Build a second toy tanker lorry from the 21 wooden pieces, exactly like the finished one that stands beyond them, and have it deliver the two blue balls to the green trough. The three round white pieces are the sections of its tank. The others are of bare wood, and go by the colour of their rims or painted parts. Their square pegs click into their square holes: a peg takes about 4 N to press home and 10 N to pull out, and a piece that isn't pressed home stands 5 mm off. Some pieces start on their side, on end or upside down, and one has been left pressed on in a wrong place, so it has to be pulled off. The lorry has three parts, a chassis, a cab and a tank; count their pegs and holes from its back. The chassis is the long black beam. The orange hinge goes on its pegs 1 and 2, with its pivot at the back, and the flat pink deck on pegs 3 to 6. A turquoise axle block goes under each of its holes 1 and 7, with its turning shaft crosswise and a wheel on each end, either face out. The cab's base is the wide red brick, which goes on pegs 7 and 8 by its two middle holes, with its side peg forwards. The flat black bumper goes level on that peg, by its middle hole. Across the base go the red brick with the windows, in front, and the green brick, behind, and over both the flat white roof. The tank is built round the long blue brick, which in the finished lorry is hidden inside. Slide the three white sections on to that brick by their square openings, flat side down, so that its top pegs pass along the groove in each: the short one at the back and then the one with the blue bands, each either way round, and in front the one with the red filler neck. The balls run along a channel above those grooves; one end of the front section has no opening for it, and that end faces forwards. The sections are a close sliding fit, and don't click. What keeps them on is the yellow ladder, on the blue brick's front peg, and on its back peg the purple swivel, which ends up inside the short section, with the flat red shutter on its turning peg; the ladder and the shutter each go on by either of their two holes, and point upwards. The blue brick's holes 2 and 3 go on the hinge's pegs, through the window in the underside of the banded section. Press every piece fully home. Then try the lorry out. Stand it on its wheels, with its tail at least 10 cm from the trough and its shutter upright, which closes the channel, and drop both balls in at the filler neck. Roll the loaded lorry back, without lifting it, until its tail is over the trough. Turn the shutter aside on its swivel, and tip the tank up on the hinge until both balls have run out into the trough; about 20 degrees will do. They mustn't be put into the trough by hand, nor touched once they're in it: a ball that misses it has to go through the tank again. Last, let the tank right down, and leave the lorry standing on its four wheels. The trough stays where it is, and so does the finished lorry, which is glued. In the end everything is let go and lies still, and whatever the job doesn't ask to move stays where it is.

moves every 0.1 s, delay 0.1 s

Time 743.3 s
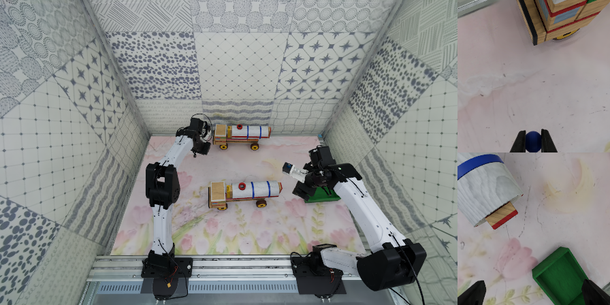C550 R577675350483591538550474583087 L472695410516590542593501462014

L523472486506505497490
L525469483507506496490
L528466476506507496490
L524468484507505496490
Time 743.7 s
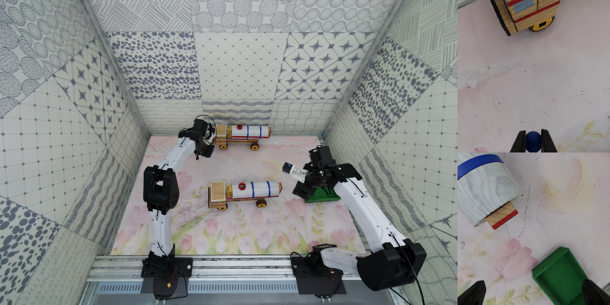C550 R577675350483591538550474583087 L478690401518590539590501456014

L524467485508505496490
L524471482507505496490
L528472475505505497490
L524474483506504496490
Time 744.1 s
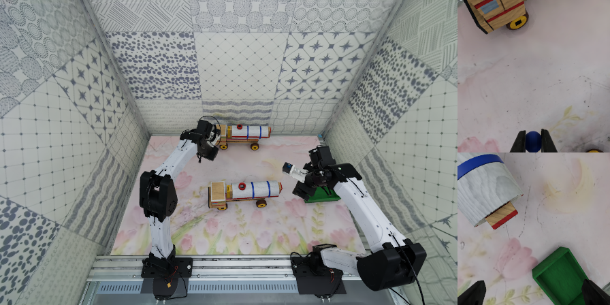C550 R577675350483591538550474583087 L484685394521590539587501451014

L523473483506503496490
L523475480505503496490
L526474475505504496490
L523476482505503496490
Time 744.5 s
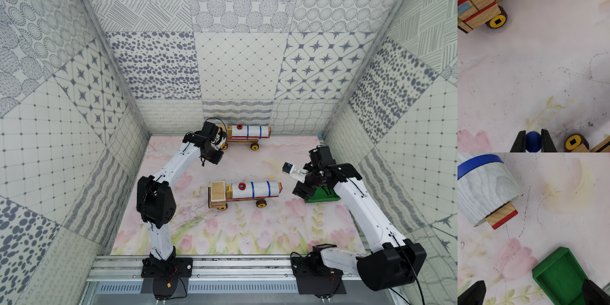C550 R577675350483591538550474583087 L490680386523590537584501446014

L523476481506503495490
L524477480505503495490
L527477474505504496490
L524478481505503495490
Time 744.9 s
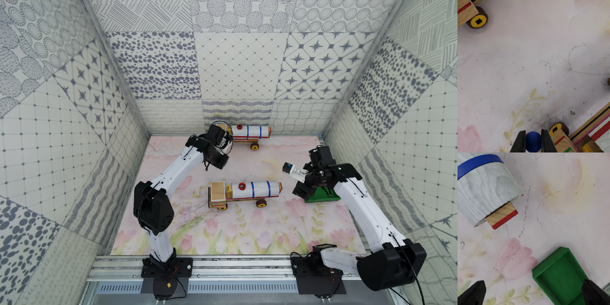C550 R577675350483591538550474583087 L496676377525590536581501441014

L524479480505503495490
L523481478504503495490
L527481473504504496490
L524482479504503495490
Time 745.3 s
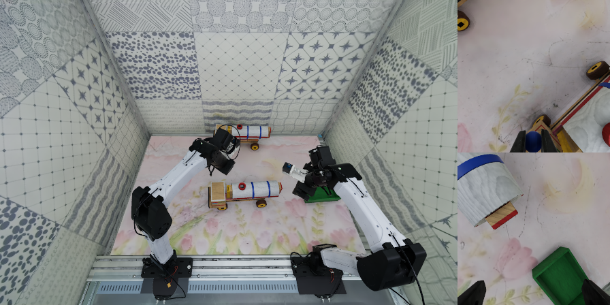C550 R577675350483591538550474583087 L504673366528590534576501435014

L524484479504503495490
L524488478504503495490
L526489475504504495490
L525488480504504494490
